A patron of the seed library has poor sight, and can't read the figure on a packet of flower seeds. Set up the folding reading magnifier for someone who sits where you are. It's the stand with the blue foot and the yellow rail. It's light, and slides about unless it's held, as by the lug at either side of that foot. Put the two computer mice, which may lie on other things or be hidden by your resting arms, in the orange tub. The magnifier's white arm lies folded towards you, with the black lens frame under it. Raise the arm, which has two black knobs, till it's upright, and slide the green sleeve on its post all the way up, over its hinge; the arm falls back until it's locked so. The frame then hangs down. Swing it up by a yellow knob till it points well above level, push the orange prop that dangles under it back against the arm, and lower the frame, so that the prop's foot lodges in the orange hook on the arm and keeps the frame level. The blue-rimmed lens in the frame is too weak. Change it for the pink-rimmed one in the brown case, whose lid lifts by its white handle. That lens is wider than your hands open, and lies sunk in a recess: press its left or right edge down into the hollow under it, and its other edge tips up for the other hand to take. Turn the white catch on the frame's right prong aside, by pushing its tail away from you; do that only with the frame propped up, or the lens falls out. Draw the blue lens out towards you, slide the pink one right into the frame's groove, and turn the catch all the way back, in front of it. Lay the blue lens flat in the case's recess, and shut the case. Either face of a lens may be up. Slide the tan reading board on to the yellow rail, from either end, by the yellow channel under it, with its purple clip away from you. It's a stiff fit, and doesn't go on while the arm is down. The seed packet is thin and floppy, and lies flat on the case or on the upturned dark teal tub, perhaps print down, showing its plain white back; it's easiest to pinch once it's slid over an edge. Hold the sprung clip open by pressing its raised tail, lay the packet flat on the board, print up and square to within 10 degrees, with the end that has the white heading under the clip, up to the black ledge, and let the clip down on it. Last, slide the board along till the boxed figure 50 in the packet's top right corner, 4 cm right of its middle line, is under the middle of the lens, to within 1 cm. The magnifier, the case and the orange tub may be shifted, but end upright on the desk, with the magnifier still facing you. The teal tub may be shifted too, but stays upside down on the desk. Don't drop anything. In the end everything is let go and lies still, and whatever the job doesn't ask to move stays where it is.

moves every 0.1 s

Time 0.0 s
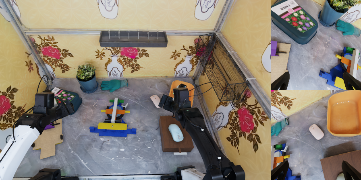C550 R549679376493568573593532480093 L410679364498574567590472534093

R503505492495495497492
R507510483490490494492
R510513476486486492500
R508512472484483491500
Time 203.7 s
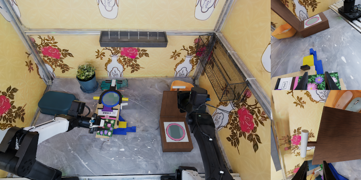C550 R560664379492547588519587455026 L470698349592539501486536408030

R496518487495485493500 L524497494515501501500
R497520485494483492500 L528497495517501501500
R499522484493483491500 L533499489518502502500
R500524482493481491500 L538498488520503502500
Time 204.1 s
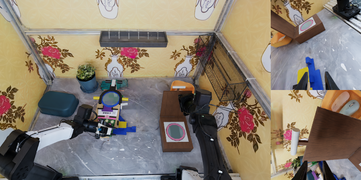C550 R561668376486552584532583454026 L480699342591541499478547414030

R498527482492480490500 L539496494521502501500
R498527482492481491500 L535496499520501500500
R497528482491480491500 L536498500520501500500
R498529481491479491500 L538501501520502501500
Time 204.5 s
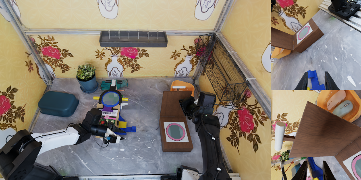C550 R563674372480559578548575455026 L491699337591542498471560425030

R498526482492481492500 L537502501519502501500
R497524481493480491500 L541497506522503500500
R497522481493479491500 L544493510524503499500
R498520483494481492500 L541492511522502498500
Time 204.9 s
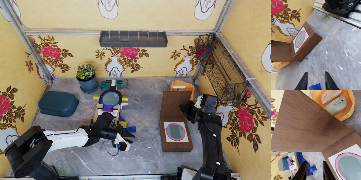C550 R565682368476568570562566458026 L503701333589545497463569438030

R499520482493480492494 L541494513523503498500
R499518482494479492494 L543495516523504499500
R499514484495482493488 L540495517521503499500
R498514484495482493488 L540495519521504499500
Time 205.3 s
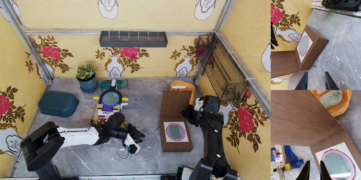C550 R567689364473575560575556464015 L516701335589546499459578454030

R499514483495481493490 L540497521522505499500
R500513484496482493493 L538499522520504500500
R501514484495483493495 L538501523520505501500
R501515483495482493500 L537502524519505502500
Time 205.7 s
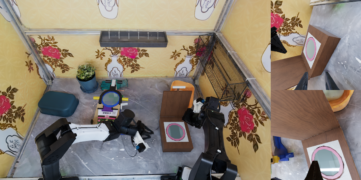C550 R568693360471580552585547475000 L528700340589545500456585471030

R502515484494484493500 L537502525519505502500
R503515484494485493500 L535504526518505502500
R502513485495486493500 L530506523516505503500
R502511486495488494500 L527506521515504503500
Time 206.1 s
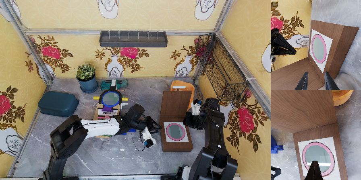C550 R570698357472585544592538486000 L538700347589546501454588488030

R502510486495490496500 L522506517512503503500
R501509487495491497500 L519506515511502502500
R499506489496494499500 L513506510508501502500
R499507489495494499500 L508506507505500501500
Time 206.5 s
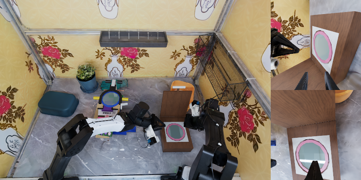C550 R572701355474588540595531493000 L543700351588547501453588497030

R499508488495494499500 L505506504503499501500
R499510487494493499500 L505504504503499500500
R499510487495493499500 L505504505503498500500
R499510486495493499500 L505503505503498500500
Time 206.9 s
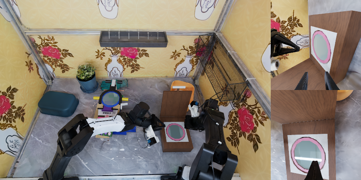C550 R573702354476590537596527498000 L543701351588548501452588498030

R499510486494494499500 L505502504
R498511485494495500500 L504499504
R496510486494497502500 L503497503
R495508487495498503500 L502496502
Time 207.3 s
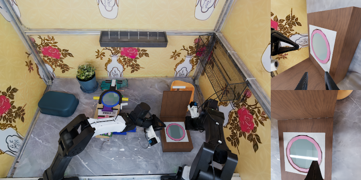C550 R574704353478591535597522503000 L544702352587549503451587498030

R494506488495499504500 L501497501
R494506488495500505500
R493506488495500505500
R493506488495500505500
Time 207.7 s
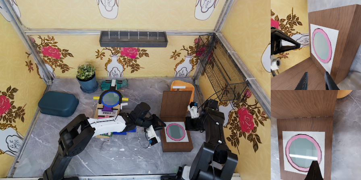C550 R574704352478591534597523503000 L544702352588548504452588499030

R493505490496500505500
R494503494497500504500
R496501498499500503500
R497500500
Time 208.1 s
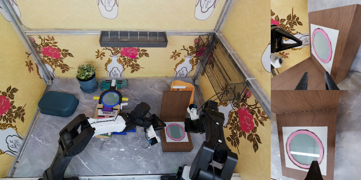C550 R573705350475592530597525502000 L544702352588548504452588499030

R498499501
hold
hold
hold
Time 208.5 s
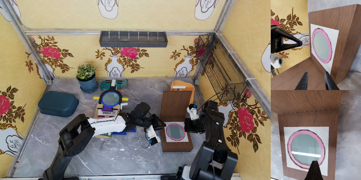C550 R573705350474592531596526502000 L544702352588548504452588499030

hold
R500508500
R500517501
R500524502501499500500
R501525505
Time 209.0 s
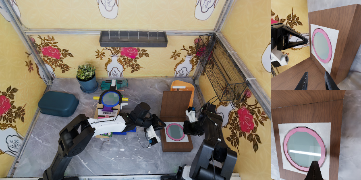C550 R572711348473592528596528501000 L544702352588548504452588499030

R503519507503499498500
R504512509504499498500
R504507510504499498500
R503506508504499498500
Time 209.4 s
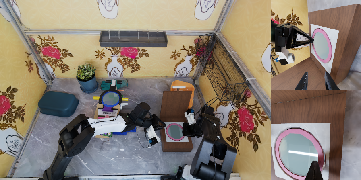C550 R572716349473592529596528502000 L544702352588548504452588499030

R502507506503499498500
R502507505
R502508504
R503509504
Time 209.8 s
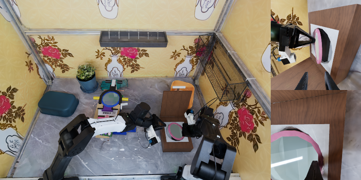C550 R572718350474592530596527502000 L544702352588548504452588499030

R502508503
R501506503
R500505501 L508505498499501500500
R500505500 L517509497499502500500
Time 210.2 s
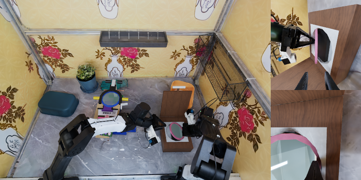C550 R573718351474591532596526502000 L545702352588548504452588499030

R500504499 L516508498
R500504499 L519509498
R499504498 L517508499499501500500
R499504498 L518506501
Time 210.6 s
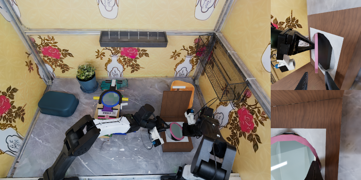C550 R573718351475591533597526503000 L550705351588548501452588501030

R499504497 L513506500
R499504497 L510506501
R498503497 L509506502
R498503496 L510506503
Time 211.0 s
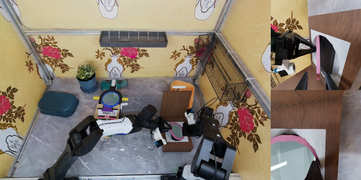C550 R573718351475591533597526503000 L553705350588547500453588501030

R498503496 L510508503
R498503496 L510509503
R498503496 L510509503
R498504496 L507507503
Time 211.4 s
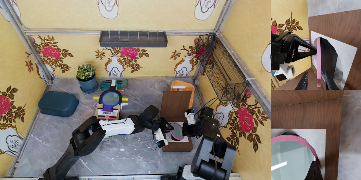C550 R573718351475591533597526503000 L556707350588547500453588501030

R498503496 L504506503
R498503496 L502504504
R498503496 L502504505
R498503496 L502504505499498501492
R498503497 L502504505499498501492
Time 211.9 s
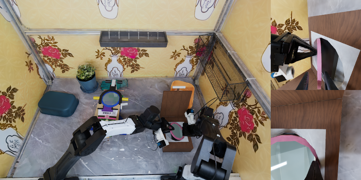C550 R573718351475591533597526503000 L557707350588547500453588501025

R498503497 L501504504500499501484
R498503496 L500504502500499501486
R499503496 L499502502500499501488
R498503496 L500500501500500500492
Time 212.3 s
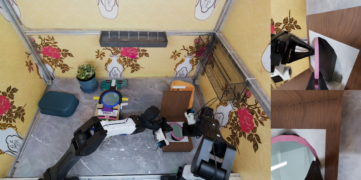C550 R573718351475591533597526503000 L557708350588548501452588499006

R498503496 L500499501500500500494
R498503497 L500499501501500500495
R498503497 L500499501501500500495
R498503496
R498503496
R498503496
R498503496
R498504496
R498503496
R498503496
R498503496
R498503496
R498503496
R498503497
R498503496
R498503496
R498488496
R498473496
R499472497
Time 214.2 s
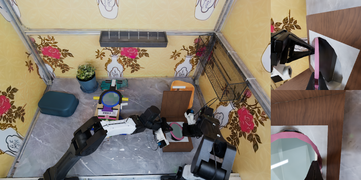C550 R572717350473592529596527502000 L557708350588548501452588499006

R500459501
R502450503503500498500
R502455504503500498500
R501468502503500498500 L493488500
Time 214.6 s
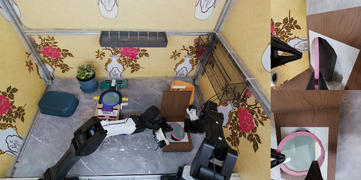C550 R573707351473592530596527502000 L557708350588548501452588499006

R500482499 L485476500
R500487499 L480465499
R502486503503500498500 L475454497
R502486504504500498500 L470447501500497498495
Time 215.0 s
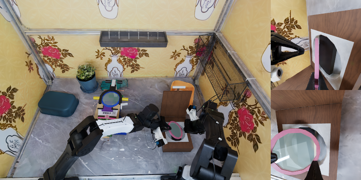C550 R572707349472592527596529501000 L553703350587550502450587501006

R503486505505500497500 L467445502502493497495
R503486505505500497500 L465447503503490496495
R503489505504500498500 L475461501502492497495
R490491500504503503500 L475463503502491496495
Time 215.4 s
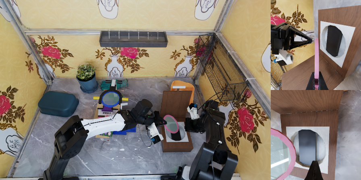C550 R572703350474591531596527503000 L545690352587548511452587502006

R476493494504506508500 L471464504501489496495
R465492490505508513500 L464460504501487496495
R471496491503507512500 L473460504501489495495
R471497494503509514500 L472456504502489493495
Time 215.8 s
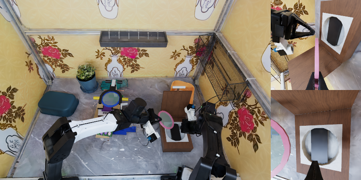C550 R564700348470587538595533501000 L537683353586547521452588501006

R468498494503510515500 L468460503502488494495
R462496492504511517500 L461463502502486494495
R472496496504509513500 L470466503501489494495
R473495499504510514540 L469465502501489493495
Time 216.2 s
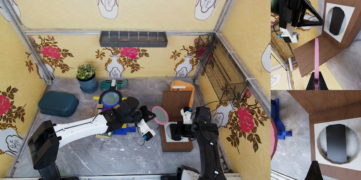C550 R554697345463582544590543496008 L528674354584544532453588500006

R471496500504511515540 L465467502501488493495
R464495498505511517522 L457468500502486493495
R475494501504510514500 L467470500501489493495
R476493505504511514500 L466469500502489492495
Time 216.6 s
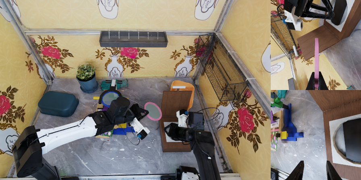C550 R545694343457574551584554494039 L518667355581541543456590498006

R473493506504512515500 L463473499502488492495
R466494504505512516500 L455475498502486493495
R479495506504512512500 L466475499501489492495
R482491512505515512500 L465473499502488491495
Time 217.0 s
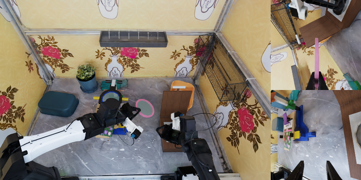C550 R534692341449566556576565493039 L508662354576537553458591497006

R480491515505516513500 L461479498502487491495
R471492512506516515500 L453482496502485492495
R482492514506515512500 L464481498502488491495
R484488518507518513500 L464479498502488490495
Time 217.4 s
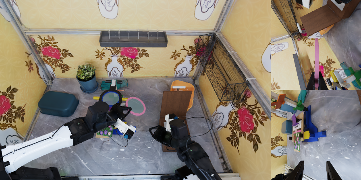C550 R524690340446558560568573491039 L497658353571532563461592496006

R482486520507519514500 L460484497502487490495
R473485517509518516500 L453487495502485490495
R483487518508516513500 L463485496502488490495
R485486521508518514500 L463486496502488490495
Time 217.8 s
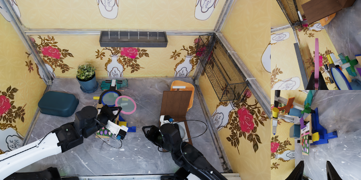C550 R515688341445550566559580489039 L486655352564527572466594495006

R482485521508519515500 L460491496502487490495
R472484517509518517500 L452496494502485490495
R481486517508516515500 L462494496502488490495
R484483520509518516500 L462494496502488490495
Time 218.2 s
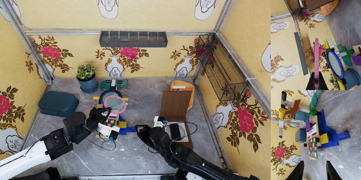C550 R506687343447544572551585487039 L474654350556522580470595495006

R482481521510518518500 L460498495502487489495
R473478518510517520500 L453502493503485489495
R482481516509515517500 L464499494503488490495
R482479518509516518500 L464499495503487489495
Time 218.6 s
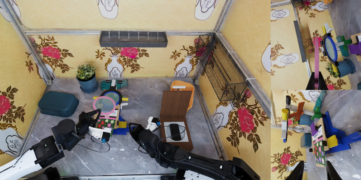C550 R497687345450536579543589486039 L462654348547516587475597495006

R479471520511516521500 L462504495503486488495
R471470520511516522500 L455509493503485487495
R468468521511516524500 L452508492504484486495
R469463522512517526500 L453506493505483485495
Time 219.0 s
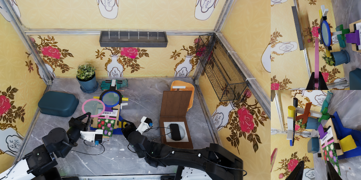C550 R486684350455525586531594489039 L449658346535511593482598496006

R473464521512516525500 L458509493504484486495
R484470516509514521500 L470507496503488488495
R489474514508512519500 L474506497503490489495
R491477512507511517500 L477507498502491490495
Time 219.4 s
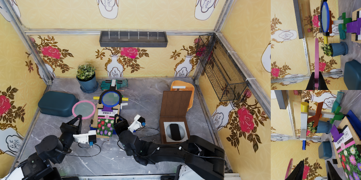C550 R478678354460511591516599495039 L439660344524506597488599497006

R490483511506510514500 L478507496503492490495
R491487509505509512500 L482505497503493490495
R495488508504508511500 L485506497502494491495
R496489507503507510500 L487505498502495491495
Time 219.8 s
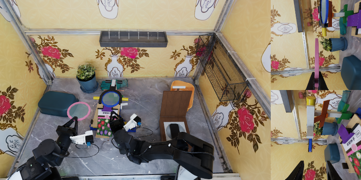C550 R474675356464505593508600498039 L434662343517503598492600498006

R497492506503506509500 L488504498502496491495
R497494506503506508500 L488504498502496492495
R496496506502505508500 L489505497502496492495
R497496505502505507500 L491505497502497492495
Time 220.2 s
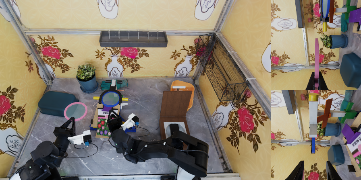C550 R471673358467502594504600499039 L431663343513501599494600500006

R500496503502504506500 L494505498501498493495
R502497502502504505500 L497503499501499494495
R503499502501504504500 L498503499501500494495
R503500502501503503500 L499503499501501494495
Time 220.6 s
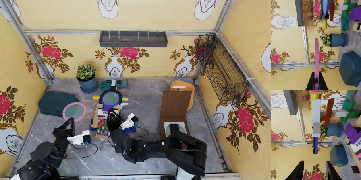C550 R471672358468500595502600500039 L430663343511501599495600500006

R502501502501503503500 L499503499501501494495
R502501501501502503500 L500501499501501495495
L501499500501501496495
L502498500501501497495
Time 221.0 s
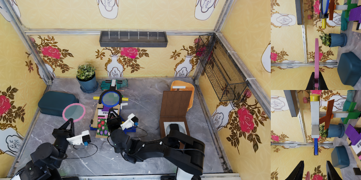C550 R471672359470498595499600501039 L429664342511501599499600500006

L502497500
R501502500 L501497500
R500503500 L501498500
R500503500
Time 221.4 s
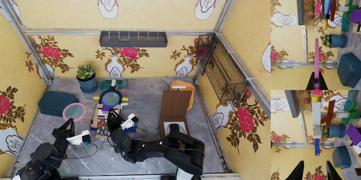C550 R472672359470498595498600502039 L430664342511500599500600500006

R500503500
R500503500
R500503500
R498503507
R496503515
R493502521
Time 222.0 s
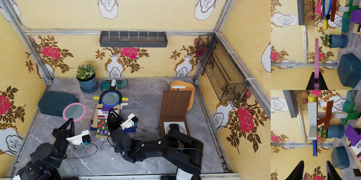C550 R471674360471499596499600501039 L430664342512499599501600501006

R491497525
R489493524
R488493523
R491495516
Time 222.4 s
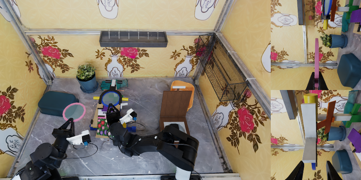C550 R470673368472498596499600501039 L430664342512499599501600501006

R493496509
R495497504
R495496503
R496496503500499500492
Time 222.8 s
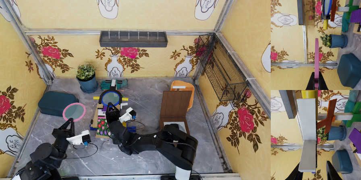C550 R469673369470499596499600501037 L430664342512499599501600501006

R497497503500499500492
R499498502500500500484
R500500501500500500484
R500500500500500500484
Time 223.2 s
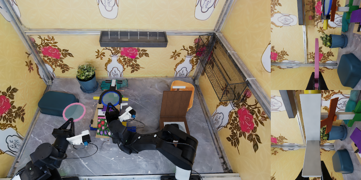C550 R468672369470499595499600501016 L430664342512499599501600501006

R500500500500500500488
R500499500500500500490
R500499500500500500493
R500499500500500500494
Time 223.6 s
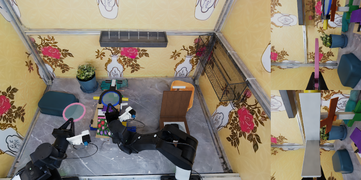C550 R468673369470499595499600501006 L430664342512499599500600501006

R500499500500500500495
R500499500500500500495
R500500495
R500500490
R500501486
R501501482
R501501473
R502501466
